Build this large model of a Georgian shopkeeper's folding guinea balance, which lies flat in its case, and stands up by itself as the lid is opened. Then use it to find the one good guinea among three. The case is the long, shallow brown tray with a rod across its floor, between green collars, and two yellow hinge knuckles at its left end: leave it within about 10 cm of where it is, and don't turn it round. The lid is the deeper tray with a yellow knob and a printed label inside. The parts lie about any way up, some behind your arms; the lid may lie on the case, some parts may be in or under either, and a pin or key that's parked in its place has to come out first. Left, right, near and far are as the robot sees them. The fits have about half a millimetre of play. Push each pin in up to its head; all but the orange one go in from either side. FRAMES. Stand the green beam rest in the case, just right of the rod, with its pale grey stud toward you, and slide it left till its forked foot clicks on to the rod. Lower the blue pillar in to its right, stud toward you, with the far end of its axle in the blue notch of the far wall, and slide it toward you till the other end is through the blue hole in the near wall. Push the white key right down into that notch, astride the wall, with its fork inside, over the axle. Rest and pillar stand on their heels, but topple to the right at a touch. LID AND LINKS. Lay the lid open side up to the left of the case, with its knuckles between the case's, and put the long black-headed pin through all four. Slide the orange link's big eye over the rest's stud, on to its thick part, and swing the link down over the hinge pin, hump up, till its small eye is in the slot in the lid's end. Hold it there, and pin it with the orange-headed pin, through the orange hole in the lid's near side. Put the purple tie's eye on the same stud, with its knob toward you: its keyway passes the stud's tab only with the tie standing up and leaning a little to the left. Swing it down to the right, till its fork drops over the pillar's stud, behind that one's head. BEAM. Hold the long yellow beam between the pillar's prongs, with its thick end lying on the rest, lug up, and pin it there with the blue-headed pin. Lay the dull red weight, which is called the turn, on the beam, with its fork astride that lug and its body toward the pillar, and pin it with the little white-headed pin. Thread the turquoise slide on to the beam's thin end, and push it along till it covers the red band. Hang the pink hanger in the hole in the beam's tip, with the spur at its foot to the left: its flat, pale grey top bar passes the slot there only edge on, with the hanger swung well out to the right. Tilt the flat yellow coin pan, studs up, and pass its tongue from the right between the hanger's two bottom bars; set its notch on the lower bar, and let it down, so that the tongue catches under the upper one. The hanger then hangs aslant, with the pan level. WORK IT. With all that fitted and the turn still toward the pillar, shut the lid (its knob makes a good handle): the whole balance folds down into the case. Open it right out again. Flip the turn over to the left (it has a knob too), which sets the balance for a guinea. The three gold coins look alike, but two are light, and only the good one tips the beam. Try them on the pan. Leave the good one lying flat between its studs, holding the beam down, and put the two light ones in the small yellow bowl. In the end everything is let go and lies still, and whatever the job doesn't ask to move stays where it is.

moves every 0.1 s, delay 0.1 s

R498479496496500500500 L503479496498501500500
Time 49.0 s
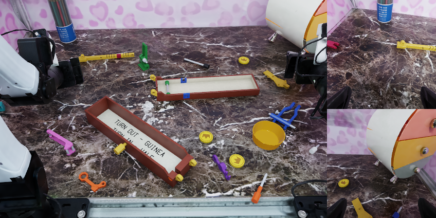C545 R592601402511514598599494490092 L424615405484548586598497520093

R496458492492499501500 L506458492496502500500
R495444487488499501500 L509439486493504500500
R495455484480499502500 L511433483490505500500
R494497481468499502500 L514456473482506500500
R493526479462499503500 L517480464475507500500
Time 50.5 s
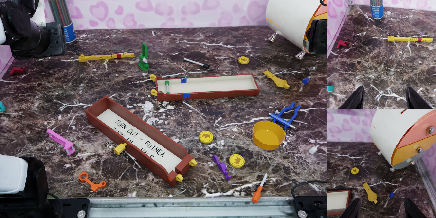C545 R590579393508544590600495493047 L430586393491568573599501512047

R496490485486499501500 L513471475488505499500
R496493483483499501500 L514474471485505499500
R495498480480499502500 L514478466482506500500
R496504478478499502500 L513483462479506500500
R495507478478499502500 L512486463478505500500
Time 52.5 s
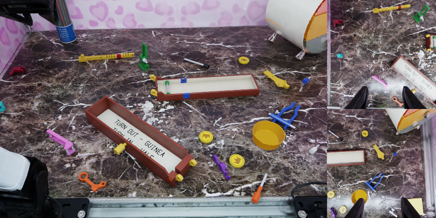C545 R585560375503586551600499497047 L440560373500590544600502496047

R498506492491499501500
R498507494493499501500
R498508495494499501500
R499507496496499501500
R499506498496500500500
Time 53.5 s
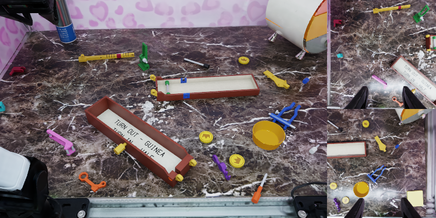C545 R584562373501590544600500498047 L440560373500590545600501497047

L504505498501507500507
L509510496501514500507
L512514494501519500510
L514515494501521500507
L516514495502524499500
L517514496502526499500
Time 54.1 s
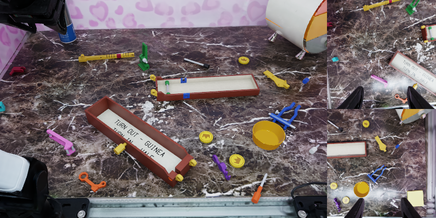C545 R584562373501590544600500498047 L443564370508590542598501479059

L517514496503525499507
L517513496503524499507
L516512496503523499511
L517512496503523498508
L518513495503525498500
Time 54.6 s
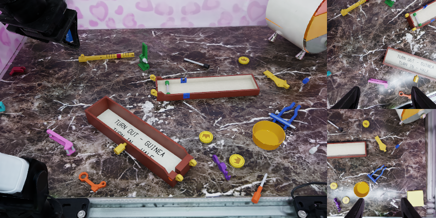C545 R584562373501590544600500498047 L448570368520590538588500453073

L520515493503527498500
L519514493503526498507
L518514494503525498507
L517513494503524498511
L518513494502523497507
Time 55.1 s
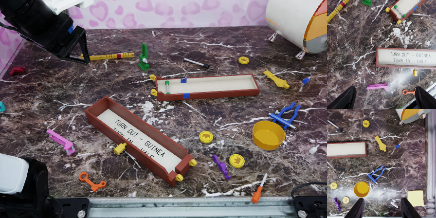C545 R584562373501590544600500498047 L453575365530590531572500431083

L519515492502525497500
L520517492501526497500
L521519491501528497500
L521519491501528497500
L521519491501528497500
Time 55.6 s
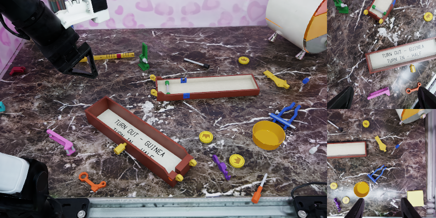C545 R584562373501590544600500498047 L458581363538590522550500413086

L521519490501528497500
L521519490500528497500
L520520489500528496500
L520519488500528496500
L520519487500528496500
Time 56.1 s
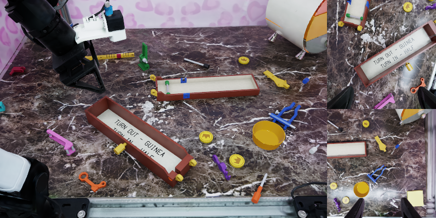C545 R584562373501590544600500498047 L464587360544590508520499402086

L520519487500528496500
L519519487499528496500
L519520486499528496500
L519519485498527496500
L519519484498527496500
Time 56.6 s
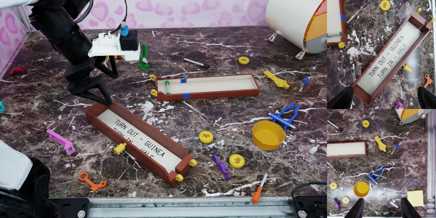C545 R584562373501590544600500498047 L471593358544589494487500401086

L518519484498527496500
L517519484498527496500
L516518484498527496500
L511512486498519496500
L511511487498517496500
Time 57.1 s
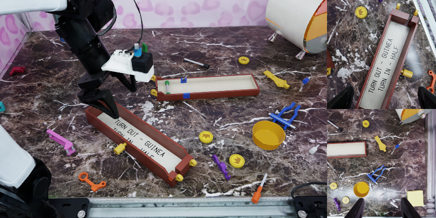C545 R584562373501590544600500498047 L476600355540589480457500410086

L510509488498516496500
L511511487497516496500
L508508489496512496500
L507505491497510496500
L507504491497510496500
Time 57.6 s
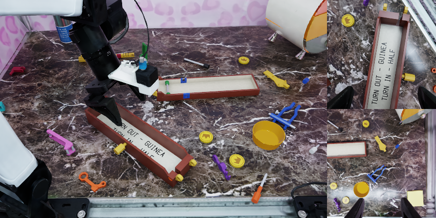C545 R584562373501590544600500498047 L479604354538589475443500418086

L509505490497511497500
L509505490497511497500
L508504491497511497500
L505502492497508497500
L504501493497505497500
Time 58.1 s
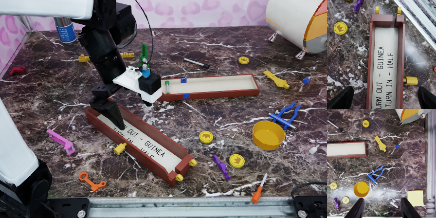C545 R584562373501590544600500498047 L481606353535589470434501425086

L502500493496503498500
L502499493496502498500
L502499493496502498500
L501499493496501498500
L501499493496501498500
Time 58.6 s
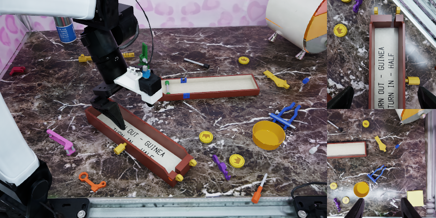C545 R584562373501590544600500498047 L482606353535588469432502427086

L500499493496500499500
L499500494497500500500
L499500495
L499501497
L499501498
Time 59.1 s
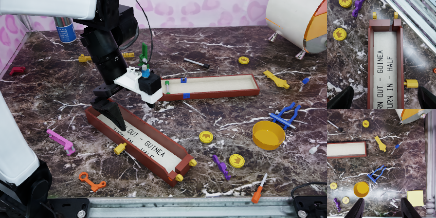C545 R584562373501590545600500498047 L482606351536587467432501427086

L499501499
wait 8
L502509497
L504517495
L507523495
L510524500502498500500
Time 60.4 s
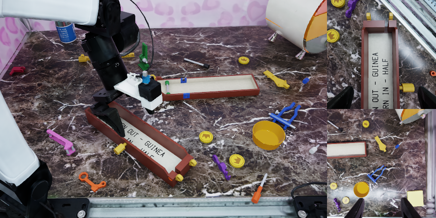C545 R584562373501590545600500498047 L482610347534587463431497428086

L512523503503498499500
L513522505503498498500
L511516506504498498500
L510513507504498498500
L510510506504498498500
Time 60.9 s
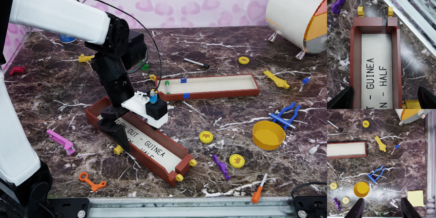C545 R584562373501590545600500498047 L484617346533587463431496428086

L509511505503498498500
L507513502
L505514499
L502515496
L500515493499500503500
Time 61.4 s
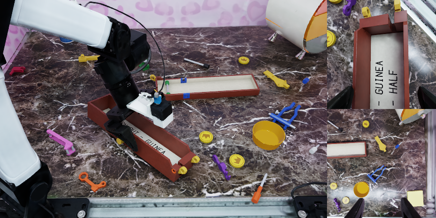C545 R584562373501590545600500498047 L487620347537587466432500427086

L501513496
L503505505503499500500
L503503507503499500500
L502502507503499500500
L502502507503499500500
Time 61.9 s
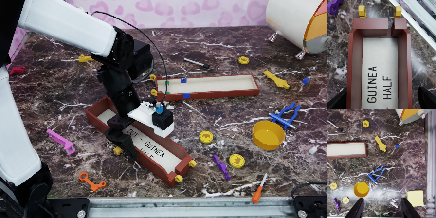C545 R584562373501590545600500498047 L487623344535586463432497427086

L502501507504499500460
L502501507504499500460
L501501506503499500460
L501501505503499500460
L501501505503499500460
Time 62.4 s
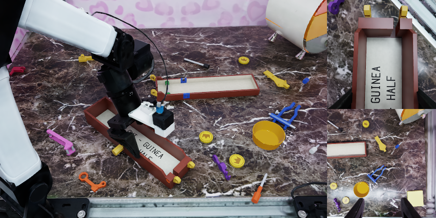C545 R584562373501590545600500498047 L487623344535586464432497427072

L501501505
L501501505
L500501505
L500501504
L500501504
L500500504
L500500503
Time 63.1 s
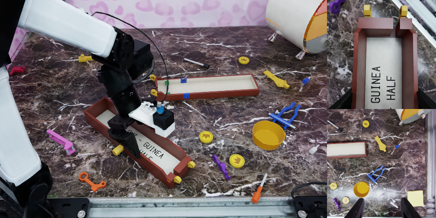C545 R584562373501590545600500498047 L487623344535587464433497426072

L500500503
L500500503
L500500503
L500500503
L500500503
L500500502
L500500502
L500500502
L500500502
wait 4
R487508502500495503500 L501493502
R474515505500490505500 L501486502
R467518506499488506500 L501481502
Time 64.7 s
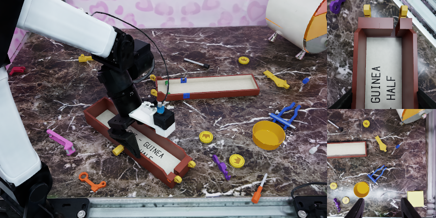C545 R582564373499590544600500501047 L488622345535587466432498426072

R463518510500486507500 L500475500
R461517512501486508500 L500471493496500499490
R462518512500486508500 L499471485492500499490
R460518513500486508500 L497463481489500499490
R459519514500485508500 L495457479487500499490
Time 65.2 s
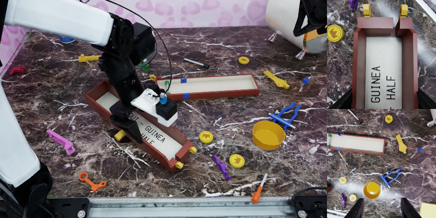C545 R568572375486590541598507519047 L488616352534591477432507427072

R460519513500485508500 L494454478487500498490
R459520513499485508500 L489454482486497498490
R457519513499484509500 L484457485485495499490
R459518512500485508500 L484461487485494499490
R458520511500484508500 L482468493485491498490
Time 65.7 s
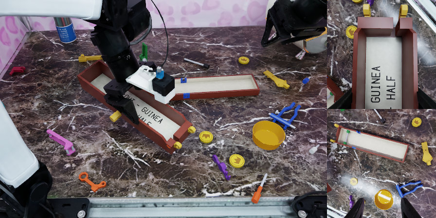C545 R553581379472589535592515535047 L486603357535591480435508424072

R457520511500484509500 L479475497485488497490
R459518511500484509500 L478479500485487497490
R458519511499484509500 L479484504485486496490
R456519510499483509500 L481489507486485495490
R458519509499483509500 L483494507485486495490
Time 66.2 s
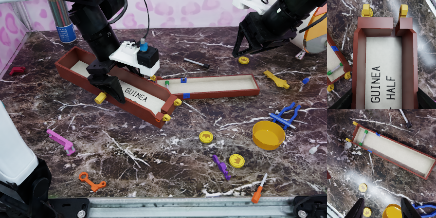C545 R539589382459587528583523550047 L477597367538591487450508414072

R457520508499483509500 L483499508486485494490
R457520509499483509500 L485501512487484493490
R458518508500483509500 L486501512488484492490
R457518508500483509500 L488504516489484491490
R457514509500483510500 L490507517490484491490
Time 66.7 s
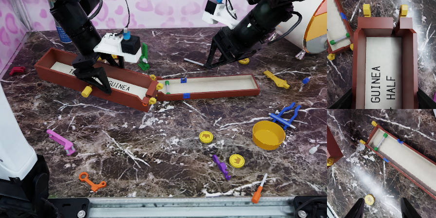C545 R525599385449585517571530563047 L466601378540592492468506406072

R456512510501483510500 L491509518491484490490
R455511511501483511500 L491513519491483490490
R456511510501483511500 L492515520492483489490
R458510509500483510500 L494516518492484489490
R468506506500487509500 L500510511493488489490
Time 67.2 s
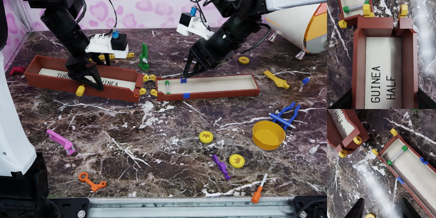C545 R511607388441580506556536574047 L457610390540592500487506401072

R472505504500488508500 L504509505493491489490
R476504503500489507500 L506509501492492489490
R475504504500490507500 L506511498491493489490
R478505503499491506500 L506512496490493488490
R481505501498492505500 L507510493490494488490
